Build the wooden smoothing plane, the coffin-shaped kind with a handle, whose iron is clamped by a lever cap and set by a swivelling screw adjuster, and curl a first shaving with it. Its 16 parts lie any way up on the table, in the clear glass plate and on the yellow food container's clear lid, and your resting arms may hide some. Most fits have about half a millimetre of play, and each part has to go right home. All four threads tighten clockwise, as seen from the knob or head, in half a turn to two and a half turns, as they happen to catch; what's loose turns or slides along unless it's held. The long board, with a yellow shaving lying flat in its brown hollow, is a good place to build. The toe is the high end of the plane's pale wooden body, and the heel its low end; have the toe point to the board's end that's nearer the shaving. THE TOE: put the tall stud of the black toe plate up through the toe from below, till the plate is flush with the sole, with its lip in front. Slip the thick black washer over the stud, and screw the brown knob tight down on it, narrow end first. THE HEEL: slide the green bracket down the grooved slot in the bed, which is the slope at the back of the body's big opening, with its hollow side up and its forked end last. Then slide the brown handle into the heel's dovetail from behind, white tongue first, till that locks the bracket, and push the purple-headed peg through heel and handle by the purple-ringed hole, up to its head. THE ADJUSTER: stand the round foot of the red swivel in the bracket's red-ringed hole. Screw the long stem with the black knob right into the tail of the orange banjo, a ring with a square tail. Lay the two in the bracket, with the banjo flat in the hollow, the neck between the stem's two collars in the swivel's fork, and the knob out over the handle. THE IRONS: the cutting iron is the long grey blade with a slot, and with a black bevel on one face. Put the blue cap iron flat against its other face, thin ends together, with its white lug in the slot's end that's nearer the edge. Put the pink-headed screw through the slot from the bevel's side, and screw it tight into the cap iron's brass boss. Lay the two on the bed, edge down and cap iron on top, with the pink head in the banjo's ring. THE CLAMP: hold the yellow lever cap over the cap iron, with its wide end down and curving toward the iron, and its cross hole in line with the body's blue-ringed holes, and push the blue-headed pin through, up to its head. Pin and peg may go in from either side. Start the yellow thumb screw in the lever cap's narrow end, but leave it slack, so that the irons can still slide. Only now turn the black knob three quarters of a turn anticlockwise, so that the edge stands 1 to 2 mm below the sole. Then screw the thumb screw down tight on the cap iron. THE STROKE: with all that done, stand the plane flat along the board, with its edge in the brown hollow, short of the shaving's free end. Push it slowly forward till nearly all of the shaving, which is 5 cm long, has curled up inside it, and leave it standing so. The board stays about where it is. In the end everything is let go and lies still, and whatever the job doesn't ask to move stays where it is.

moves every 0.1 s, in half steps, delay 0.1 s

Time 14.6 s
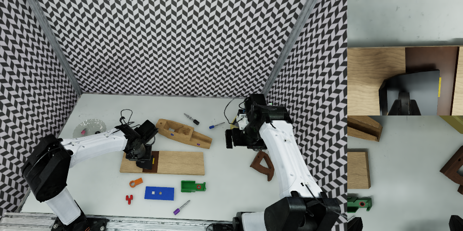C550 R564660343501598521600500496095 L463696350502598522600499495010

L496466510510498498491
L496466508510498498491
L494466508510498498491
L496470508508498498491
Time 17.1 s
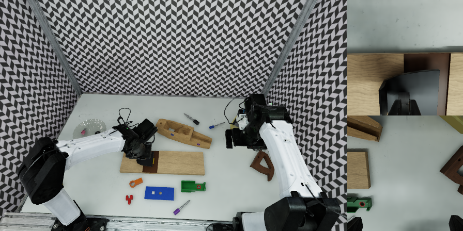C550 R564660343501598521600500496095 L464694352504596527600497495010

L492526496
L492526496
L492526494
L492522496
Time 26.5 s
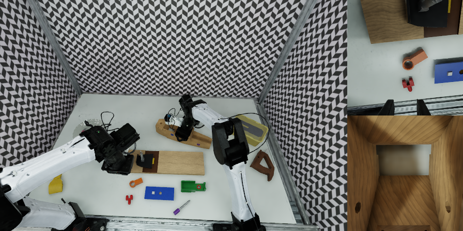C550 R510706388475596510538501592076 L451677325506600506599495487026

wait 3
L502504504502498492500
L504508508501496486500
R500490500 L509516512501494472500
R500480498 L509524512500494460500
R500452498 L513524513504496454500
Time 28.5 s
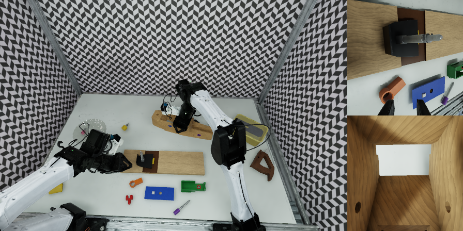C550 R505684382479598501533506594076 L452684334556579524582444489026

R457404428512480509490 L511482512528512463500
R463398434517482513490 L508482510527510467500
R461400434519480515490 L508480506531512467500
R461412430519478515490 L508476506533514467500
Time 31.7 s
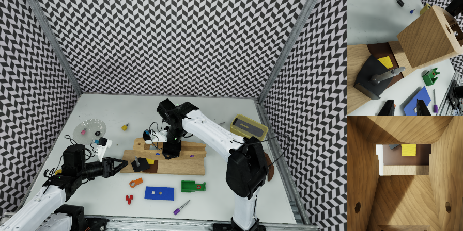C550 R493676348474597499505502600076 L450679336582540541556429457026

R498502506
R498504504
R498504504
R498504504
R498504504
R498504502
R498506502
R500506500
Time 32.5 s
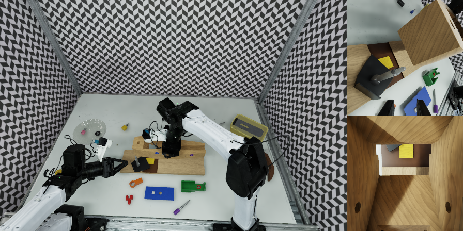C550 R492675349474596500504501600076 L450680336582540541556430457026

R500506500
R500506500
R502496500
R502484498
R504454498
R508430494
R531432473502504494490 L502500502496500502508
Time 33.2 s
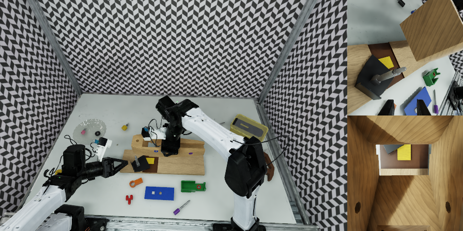C550 R491670351472596502504499600076 L450680336582540541556429457026

R556448451504506490490 L506500506492500506508
R575464435503508486490 L506498508490500510505
R591472430507510486490 L511492514487498517500
R593476434513512487490 L511486518485496523500
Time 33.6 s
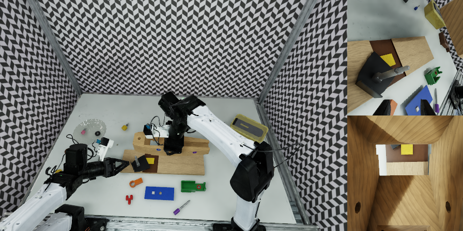C550 R497663345474597504507498600076 L451681337580546539559430461034

R591490438516512489490 L511486518485496525500
R588506446518512489490 L507494516481494529500
R582516452518512489490 L502500510481492531500
R574522461518512489490 L502502506481494531500
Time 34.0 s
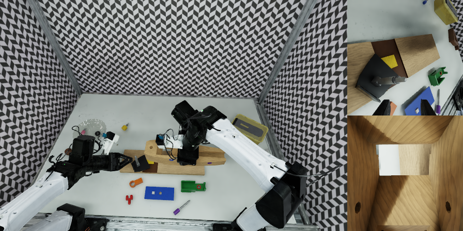C550 R510663333478597509511493599076 L454679340573558535568435466034

R555516476516510491490 L498502504487494523500
R545516484516510493490 L496502504485494527500
R540518490516508495490 L498500500485496531500
R542522488516508493490 L502494502487498531500
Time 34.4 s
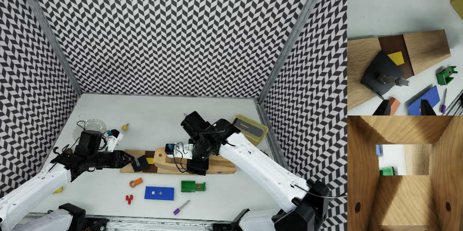C550 R517666328480597514514488598076 L454680340565569532576442471034

R532514493512506493490 L498496500491496522500
R522506501510506496490 L494500496489496530500
R514504507510504496490 L496498494488498539500
R512504507508504496490 L500490498490502546500
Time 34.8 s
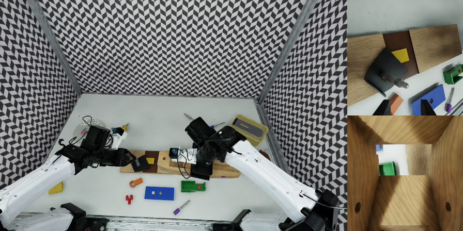C550 R519667326481597516515486598076 L456680340555579528583452473034

R514504505508504496490 L494490496492500550500
R514506505508504494490 L486494493492500554500
R512504503506502496490 L479496489492500556500
R508502504 L478496491497502558500
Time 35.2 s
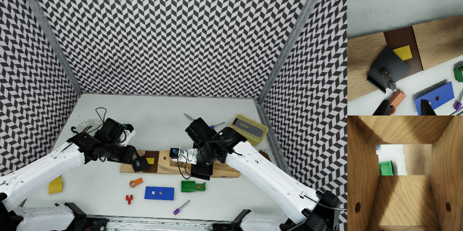C550 R521668327483597519516484597076 L459677341537590525591471470034

R504500502 L476496491499504558500
L476502493500504548500
L474508497500502540500
L474510497501500530500
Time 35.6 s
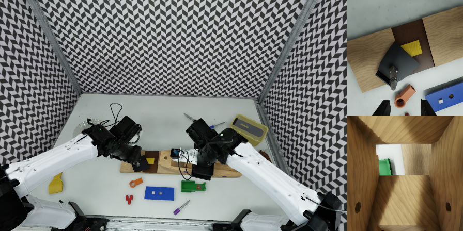C550 R521667327483597520517483597076 L459678340517596524594492466034

L480502499501498520500
L484496499501498514500
L488492501500498510500
L490492498500498508500
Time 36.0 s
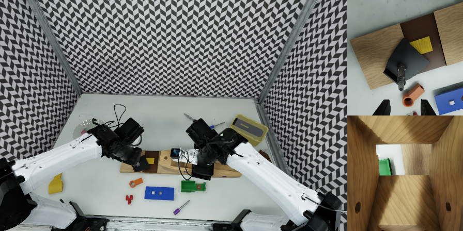C550 R521668327483597520517483597076 L457679340511596524594498466034

L492492498500500506500
L494492498
L494492498
L496496498
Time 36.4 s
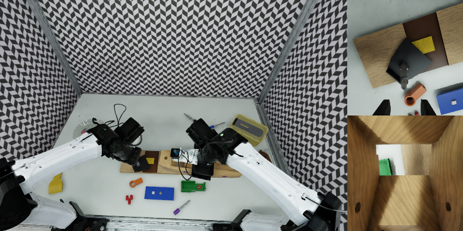C550 R521668327483597520517483597076 L457678340510596525594499466034

L496500498
hold
hold
hold
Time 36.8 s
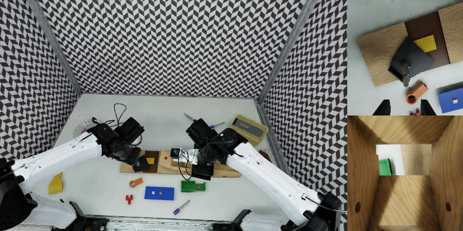C550 R521668327483597520517483597076 L456678340508597524594501466034

hold
L504522508500496500500
L507544516500494500500
L507550518500494500500
L505548514500494500500
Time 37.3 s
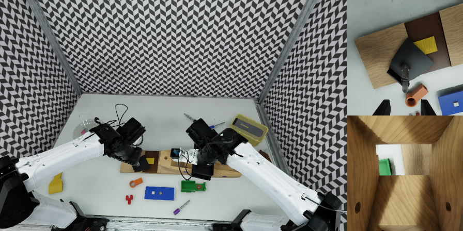C550 R521668327483597520517483597076 L457682341507597523594501467034

L503536514502494498500
L503530514504496496500
L500532510
L498534510
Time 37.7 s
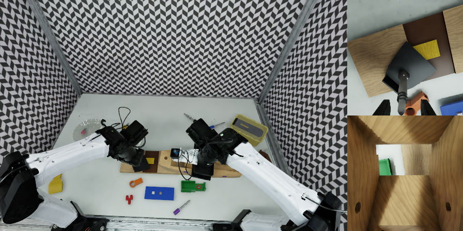C550 R521668327483597520517483597076 L458686342507597524594501467034

L498534510
L498534510
L496534510
L496532510
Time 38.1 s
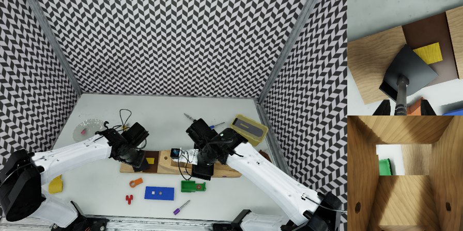C550 R521668327483597520517483597076 L458690343507597524595501467034

L496526508
L496524506
L496526506
L494526504
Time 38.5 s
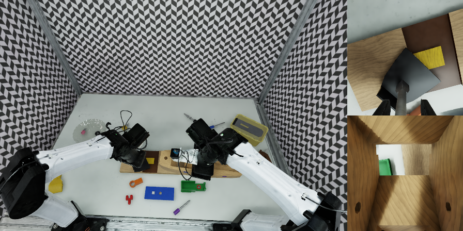C550 R521668327483597520517483597076 L459692344508597525595501468034

L494528504
L494528506
L494526504
L494522504
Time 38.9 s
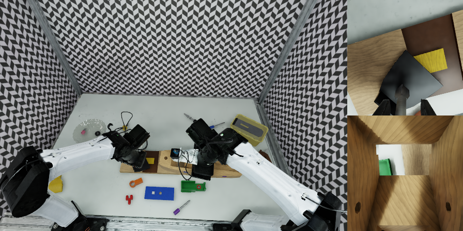C550 R521668327483597520517483597076 L459694345508597525595501468034

L494516502
L494514500
L492514500
L492514498
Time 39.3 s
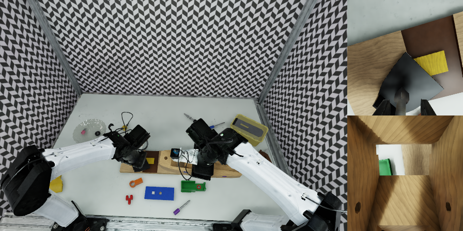C550 R521668327483597520517483597076 L459695345508597525595500468034

L492510498
L498506500
hold
hold
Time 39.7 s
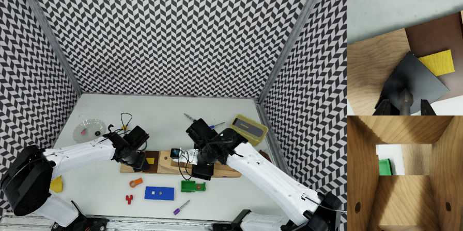C550 R521668327483597520517483597076 L458696345507597525595501469034

hold
hold
hold
L500502498498500500466
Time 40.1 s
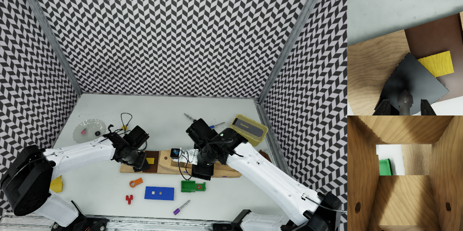C550 R521668327483597520517483597076 L458696345508597525595501469034

L500500498498500500466
L500500498498500500487
L500500498498500502491
L500500498498500502491
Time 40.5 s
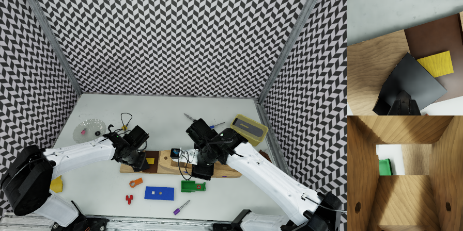C550 R521668327483597520517483597076 L458696345508597525595500469010

L500500498498500500491
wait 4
L498490498
L498480498
L500452500500502502491
L502426502500506500491
L513426515504522496491
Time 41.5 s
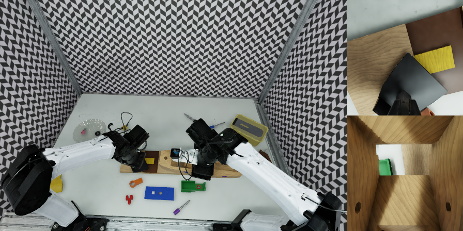C550 R521668327483597520517483597076 L458693344506598521595501468010

L519442519504538496491
L517468521502548496491
L521482523502554496491
L525494527504556494491
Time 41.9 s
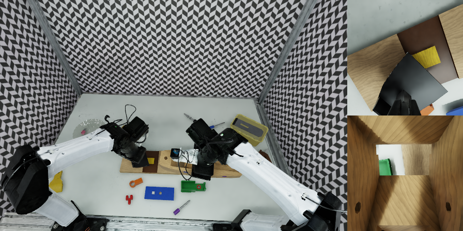C550 R521668327483597520517483597076 L459688347510598518587500452010

L527498525508552492491
L529496525510546490491
L529492527511534487491
L525496527511526487491
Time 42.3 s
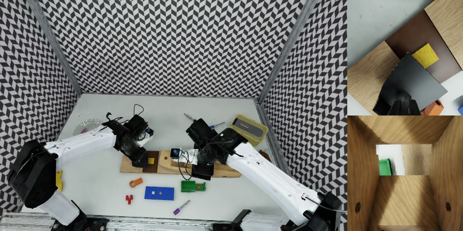C550 R521668327483597520517483597076 L461691348513598513575499434010

L523496525511520487491
L523498523512516489491
L521500519512514489491
L517498517510510492491
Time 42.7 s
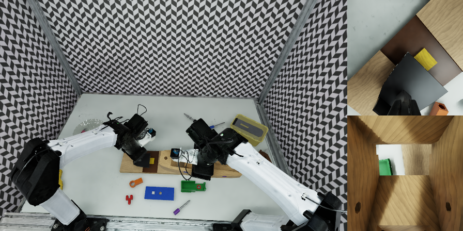C550 R521668327483597520517483597076 L462693350516598513569498428010

L515496513510506492491
L513494511508504492491
L511494512508502492491
L511494512508502492491
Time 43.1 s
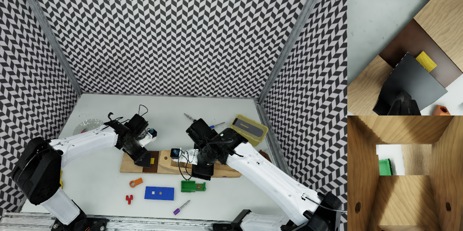C550 R521668327483597520517483597076 L463693350517598513568498427010

L510494510508502494491
L508492510506502494491
L506490508506500496491
L504490504
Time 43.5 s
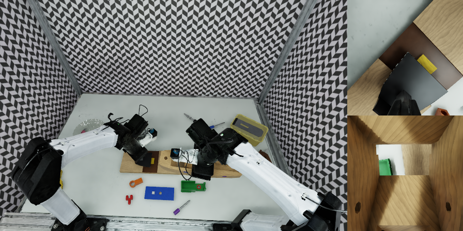C550 R521668327483597520517483597076 L463693351519597515567498426010

L502492502
L500492500
L500492500
L500492500
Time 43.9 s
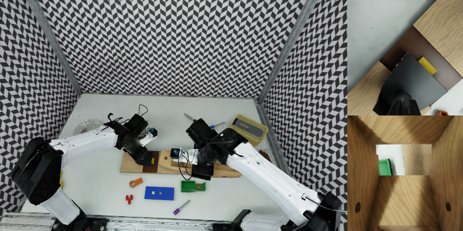C550 R521668327483597520517483597076 L464693352520597516567498426010

L500496500
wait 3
L500508500
L502514500
L504516500498500500491
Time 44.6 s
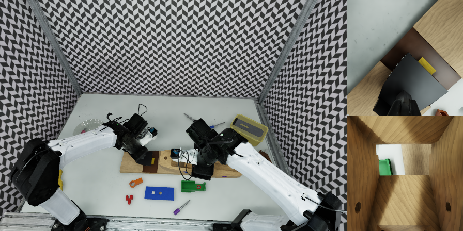C550 R521668327483597520517483597076 L464693352520597516567498426010

L502520500
L502522502
L502528500
L502528500
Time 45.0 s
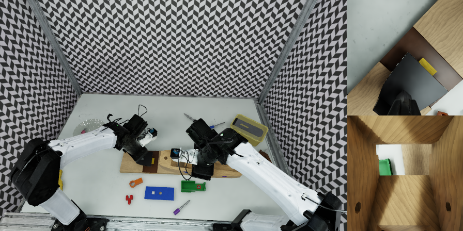C550 R521668327483597520517483597076 L464694352521596517567498426010

L504524500
L504520502
L502518502
L502520500
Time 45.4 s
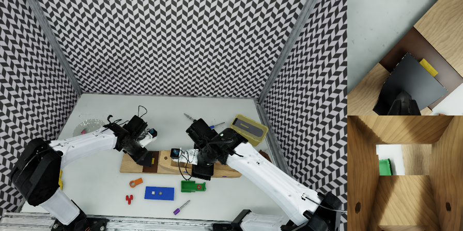C550 R521668327483597520517483597076 L464694352521596517567499426010

L502520500
L502520498
L500516498
L500508498
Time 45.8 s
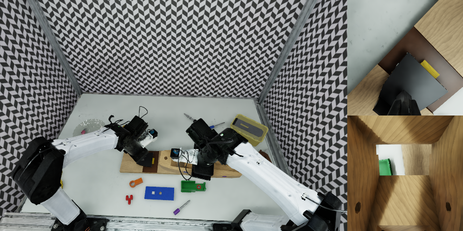C550 R521668327483597520517483597076 L464697352520597516567498426010

hold
hold
L502502500500500498517
L500502500500500498517
L498494498500500500514
